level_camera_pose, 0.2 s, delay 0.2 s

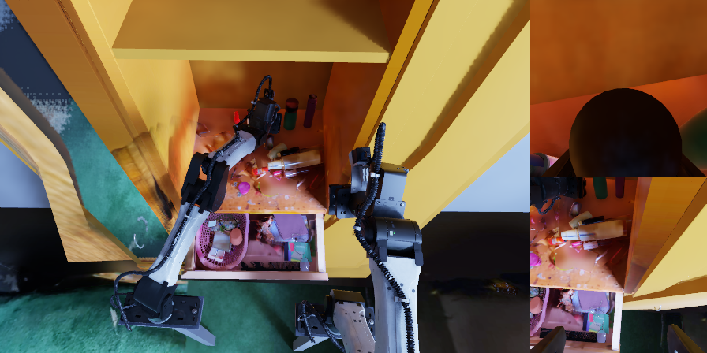R 203 619 361, -6 67 74, 100 0 7, 75. L 23 836 800, 16 50 85, 98 1 -19, 65. Camera 895, 1 84 54, 100 -2 0
R551655340494567574600500507075 L506709450516550585598501481065

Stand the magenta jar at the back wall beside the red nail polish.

L506686446520543588598498479066
